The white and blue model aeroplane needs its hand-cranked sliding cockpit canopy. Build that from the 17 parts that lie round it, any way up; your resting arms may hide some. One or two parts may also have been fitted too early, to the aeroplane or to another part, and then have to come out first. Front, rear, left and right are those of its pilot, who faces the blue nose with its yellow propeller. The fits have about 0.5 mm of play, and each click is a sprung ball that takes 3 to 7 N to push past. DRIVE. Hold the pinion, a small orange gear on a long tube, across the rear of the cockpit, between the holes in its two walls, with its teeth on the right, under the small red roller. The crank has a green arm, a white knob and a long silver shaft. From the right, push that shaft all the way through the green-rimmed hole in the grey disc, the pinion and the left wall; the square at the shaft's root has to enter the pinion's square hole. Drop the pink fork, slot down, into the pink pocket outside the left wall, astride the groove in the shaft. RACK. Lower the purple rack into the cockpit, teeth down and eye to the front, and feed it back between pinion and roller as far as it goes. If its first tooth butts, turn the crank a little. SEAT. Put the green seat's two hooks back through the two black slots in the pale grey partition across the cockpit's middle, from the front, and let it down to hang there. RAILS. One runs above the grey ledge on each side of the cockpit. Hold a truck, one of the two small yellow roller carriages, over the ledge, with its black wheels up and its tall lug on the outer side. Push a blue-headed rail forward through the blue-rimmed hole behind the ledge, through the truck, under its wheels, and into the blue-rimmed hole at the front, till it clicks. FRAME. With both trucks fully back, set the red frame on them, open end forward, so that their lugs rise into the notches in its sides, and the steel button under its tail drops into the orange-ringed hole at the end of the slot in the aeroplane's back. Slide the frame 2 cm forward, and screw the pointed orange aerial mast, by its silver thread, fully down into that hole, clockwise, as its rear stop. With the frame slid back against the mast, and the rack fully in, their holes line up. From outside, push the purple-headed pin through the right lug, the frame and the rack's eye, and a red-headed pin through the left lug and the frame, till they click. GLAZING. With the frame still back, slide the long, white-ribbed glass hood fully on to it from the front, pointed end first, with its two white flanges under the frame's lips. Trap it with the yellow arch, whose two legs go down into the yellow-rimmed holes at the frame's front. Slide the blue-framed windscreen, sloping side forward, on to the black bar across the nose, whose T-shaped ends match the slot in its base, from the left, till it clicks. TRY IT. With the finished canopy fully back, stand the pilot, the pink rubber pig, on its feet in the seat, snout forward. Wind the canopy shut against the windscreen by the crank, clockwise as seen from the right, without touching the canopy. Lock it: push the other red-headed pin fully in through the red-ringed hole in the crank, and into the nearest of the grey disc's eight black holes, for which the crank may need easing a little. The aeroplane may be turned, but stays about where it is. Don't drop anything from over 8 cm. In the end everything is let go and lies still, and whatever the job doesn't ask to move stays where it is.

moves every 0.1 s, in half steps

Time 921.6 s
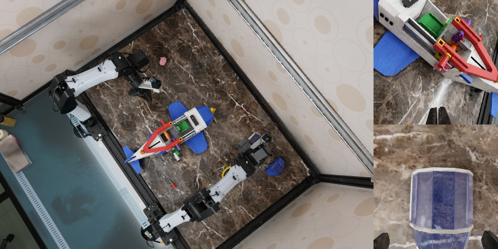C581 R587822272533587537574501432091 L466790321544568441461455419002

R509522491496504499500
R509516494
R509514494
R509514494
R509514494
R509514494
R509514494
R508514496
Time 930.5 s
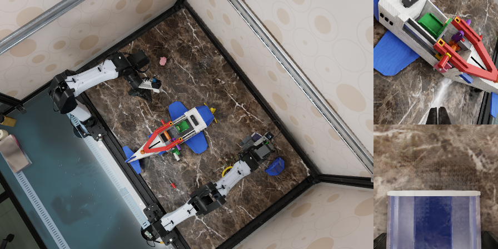C581 R593833275533587536572501431091 L466791321544568441461455419002

R502494504
hold
hold
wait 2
R499500502500500500495
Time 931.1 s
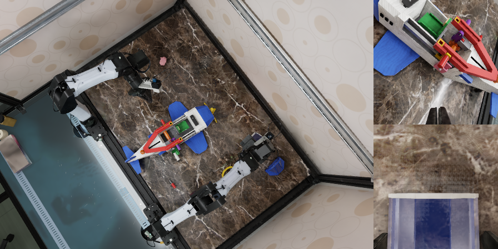C581 R594832276534587536572501431091 L466791321544568441461455419002

R499500502500500500495
R499500502500500500490
R500500500500500500490
R500500500500500500490
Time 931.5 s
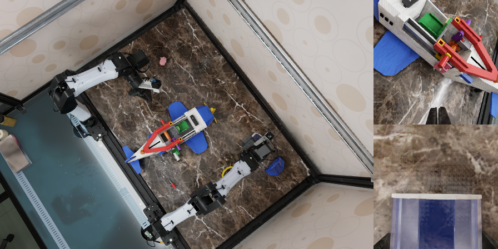C581 R594832276534587536572501431081 L466791321544568441461455419002

R501500498500500500490
R500500500500500500495
R500500500500500500495
R500500500500500500495
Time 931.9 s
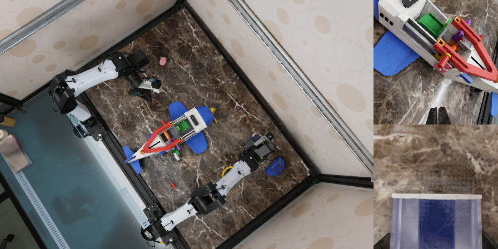C581 R594832276534587536572501431081 L466791321544568441461455419002

R500500500500500500505
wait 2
R500490500
R500480500
R499454502
R499428502501498498500
R497386500507500493500
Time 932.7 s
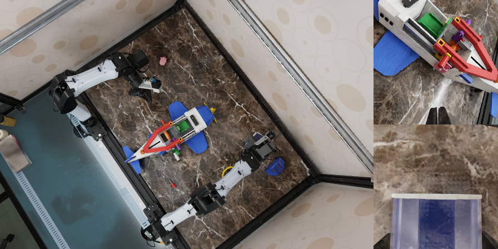C581 R594828276533587536572501431081 L466791321544568441461455419002

R497352498510500490500
R493316495513500485500
R499280502518500478500
R481276513521500478500
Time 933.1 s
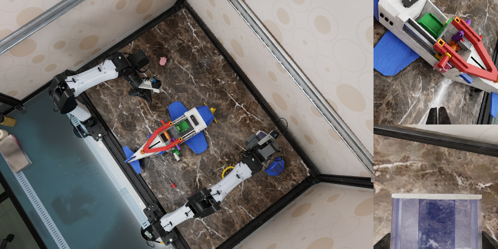C581 R595809276538584540572500431081 L466791321544568441461455419002

R456290523518502481500
R411346542511506495500
R376394563505508506500
R351432568501510513500
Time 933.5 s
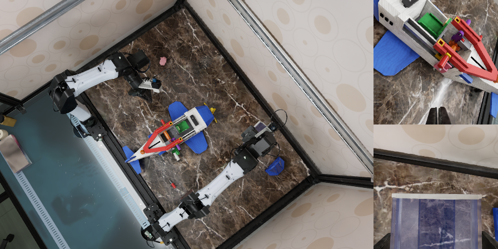C581 R584788285541580545572502431081 L466791321544568441461455419002

R344448560498514513500
R347446535499520509500
R351442519500524507500
R352448504499526504500
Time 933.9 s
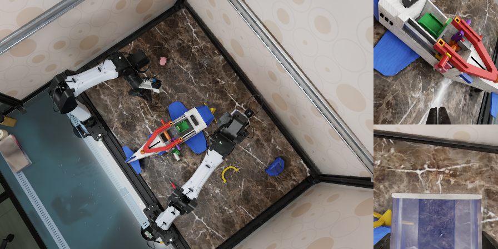C581 R557785297536584541570506429081 L466791321544568441461455419002

R356456502498526503500
R354474498495526504500
R354486494495526504500
R355496482493526503500
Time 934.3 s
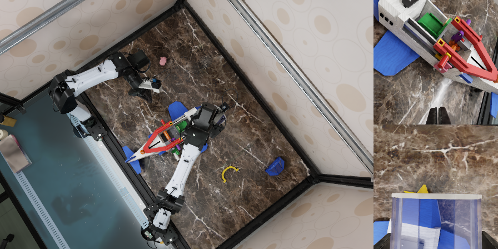C581 R532785301534587536565506424081 L466791321544568441461455419002

R357498473493526500500
R362494460495526497500
R364494449496526492500
R405506447499524492500
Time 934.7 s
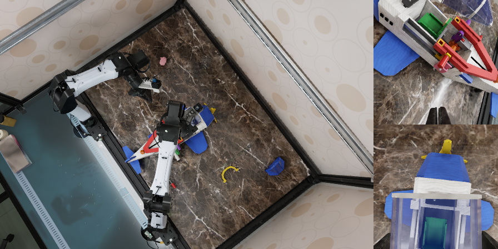C581 R505789299535589530561502421081 L466791321544568441461455419002

R447516454501522491500
R489526467503518490500
R514526478505516489500
R514516488510510490500
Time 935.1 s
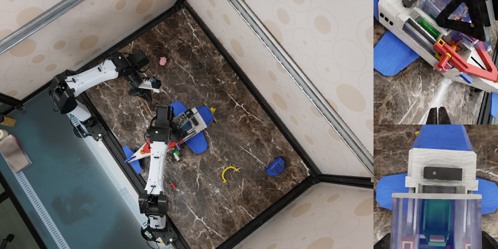C581 R499798295537590524557499418081 L466791321544568441461455419002

R511508491510508490500
R512496494511506491500
R512488494511506491500
R509486491510504490500
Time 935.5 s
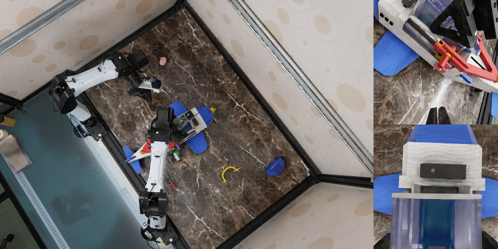C581 R500803295537589525555500417081 L466791321544568441461455419002

R508482489509504491500
R508476489507504490500
R508472489507504490500
R508472489506504492500
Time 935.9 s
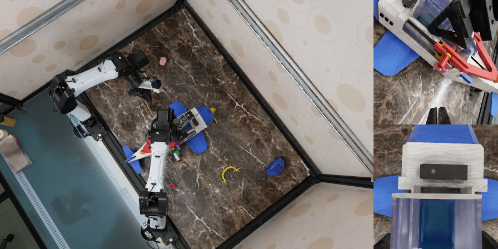C581 R500804296538589526555501416081 L466791321544568441461455419002

R508472486506504492500
R508472486504502491500
R508472486503502492500
R508472486503502492500
R508472486503502492500
R508472486503502492500
R508472486503502492500
R506472485503502492500
R505476486503502492500
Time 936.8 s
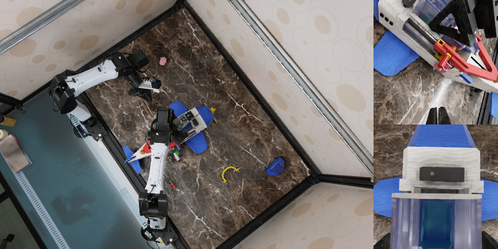C581 R500802295539588527554502416081 L466791321544568441461455419002

R504486488502502494500
R503498490
R500502490
R500500493
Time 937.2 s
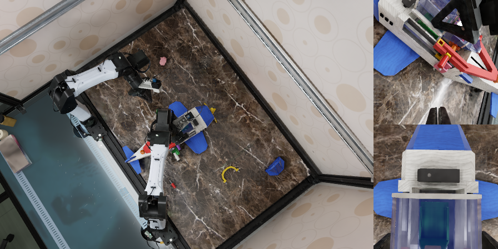C581 R501801294540587527554501416081 L466791321544568441461455419002

R499498494
R499498494
R501496496
R501496496
R499498494
R499496494
R501496496
R501496496
R499498494
R499500494
R497504493
R493508493
R491510491
R489508492
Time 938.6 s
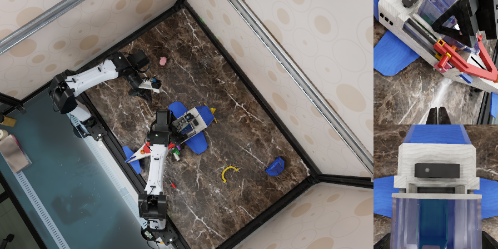C581 R500803293540588526554500416081 L466791321544568441461455419002

R490504493
R492498494
R493498495
R498496496
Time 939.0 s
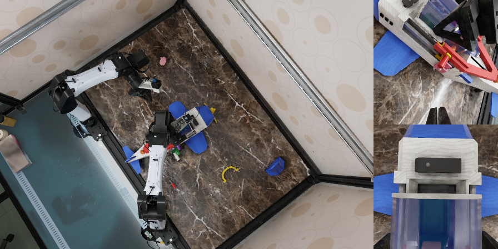C581 R499804293540588527554501416081 L466791321544568441461455419002

R498496496
R499496494
R499496494
R499496494
R501496496
R499496494
R500496497
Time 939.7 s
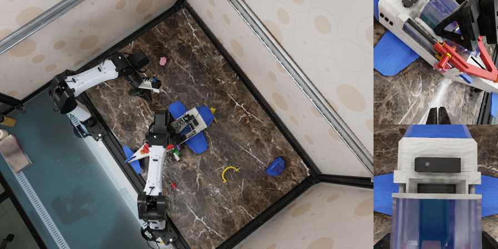C581 R499804293541587527554501416081 L466791321544568441461455419002

hold
hold
hold
hold
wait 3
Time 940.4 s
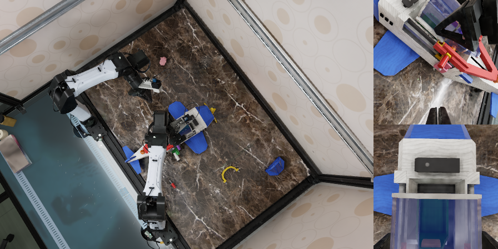C581 R498803293541587527554501416081 L466791321544568441461455419002

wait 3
R496504499498502499500
R492506497
R489506495
R489506492
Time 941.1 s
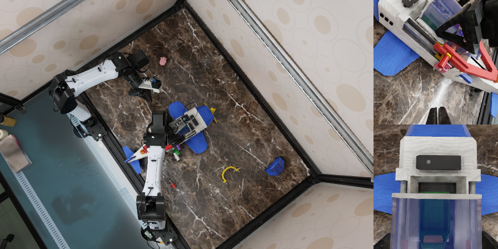C581 R497804292542587527554501416081 L466791321544568441461455419002

R491504489
R491502489
R488502489
R488502489
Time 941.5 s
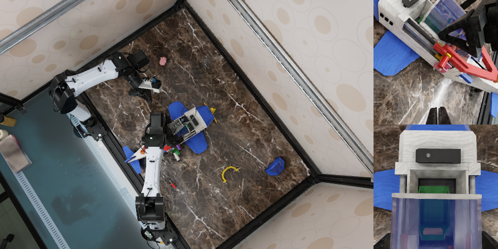C581 R496804291542586527553501415081 L466791321544568441461455419002

R488502489
R487502488
R490502490
R493502493
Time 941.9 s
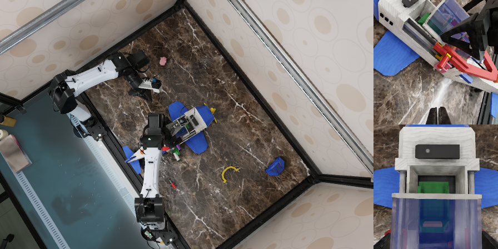C581 R494804291543586527553501415081 L466791321544568441461455419002

R495502494
R496502495
R496502495
R496502495
R496502495
R496502495
R498502496
R498502496
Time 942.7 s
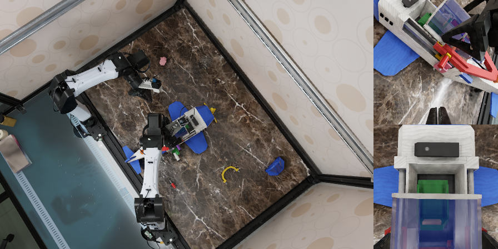C581 R494804290543586527553500415081 L466791321544568441461455419002

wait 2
R495502494
R489504492498498503500
R487504491
R487504491
R485504490
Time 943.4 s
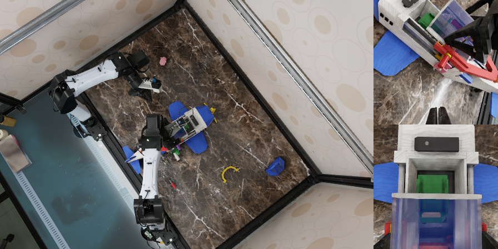C581 R492804289542587527553500415081 L466791321544568441461455419002

R485504490499498504500
R484504491
R484504491
R486504492
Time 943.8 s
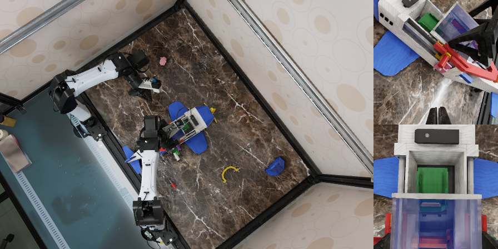C581 R490804287542587527554500416081 L466791321544568441461455419002

R484504491
R484504491
R486502492
R487502491
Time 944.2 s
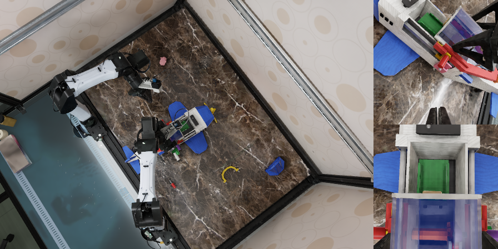C581 R488804286541587527554500416081 L466791321544568441461455419002

R487502491
R489502492
R489504492
R489504492
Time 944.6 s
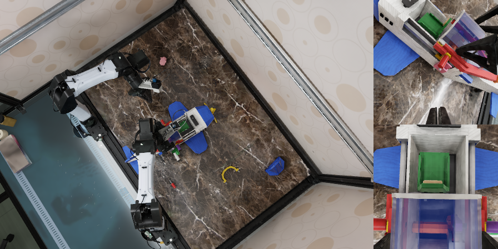C581 R486804285541587527555501416081 L466791321544568441461455419002

R490504493
R490502493
R490502490
R491502491
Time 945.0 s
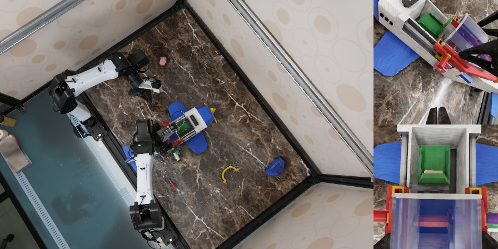C581 R484804284540587527555501416081 L466791321544568441461455419002

R490504490
R491504491
R493504493
R495504494
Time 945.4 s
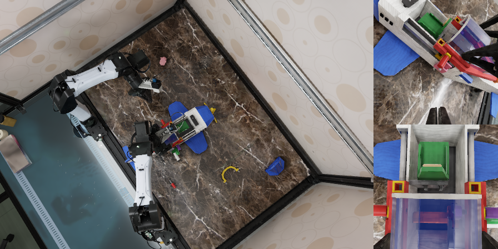C581 R483804283541587528554501416081 L466791321544568441461455419002

R493504495
R493504495
R493504495
R493504495
R493504495
R493504495
R493504495
R493504495
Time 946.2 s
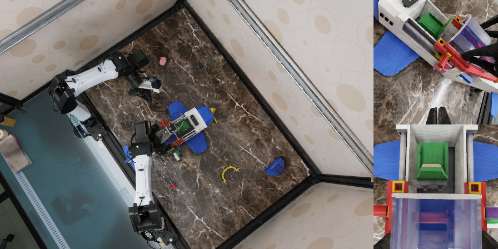C581 R483804283542587528554501416081 L466791321544568441461455419002

R493504495
R495504497
R494504498
R500500500500500500500
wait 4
R503500500
hold
hold
R504500501500500500514
R504498501500500500512
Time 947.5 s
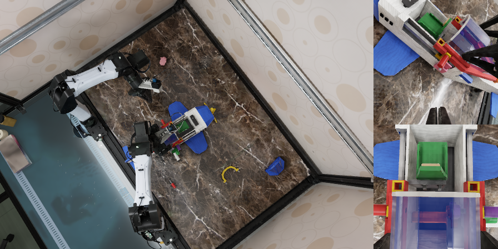C581 R482803282542587527554501416087 L466791321544568441461455419002

R504498501500500500509
R509500504
R510504507
R511504508
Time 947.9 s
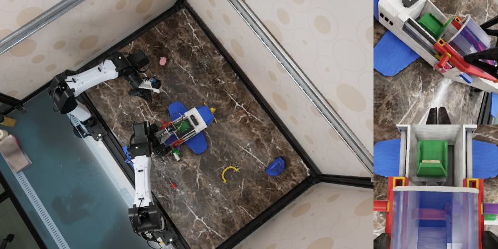C581 R482803282541587528554501416091 L466791321544568441461455419002

R511504508
R510504507
R510504507
R511504508
R511504508
R511504508
R511504508
R510504507
R507504507
R507504507
R507504507
R507504507
R507504507
R507504505
R502504504
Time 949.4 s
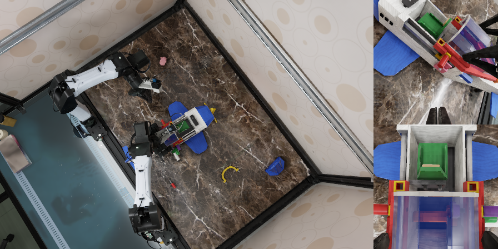C581 R483803282541587528554502416091 L466791321544568441461455419002

R500504503
R500504503
R500504503
R500504503
R500504503
R500504503
R500504503
R500504503
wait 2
